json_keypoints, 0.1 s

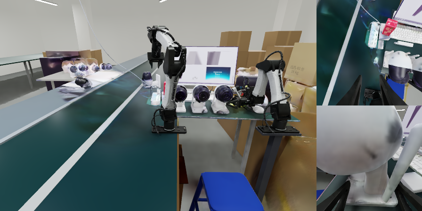R 305 -113 61, 6 100 -7, 100 -6 -2, 93. L 260 400 321, 52 10 -85, 16 -99 -1, 38. Camera -857 344 489, 93 3 -37, 3 -100 0
{"right": {"points": [298.5, -232.8, 69.3, 248.8, -110.0, 62.1, 361.4, -116.5, 59.3]}, "left": {"points": [198.1, 388.5, 423.0, 264.9, 371.5, 320.6, 255.6, 428.7, 321.4]}}

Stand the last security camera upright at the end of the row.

{"right": {"points": [280.1, -268.3, 92.3, 242.8, -140.9, 88.6, 355.0, -159.2, 80.8]}, "left": {"points": [198.1, 388.5, 422.8, 264.8, 371.5, 320.3, 255.5, 428.6, 321.2]}}
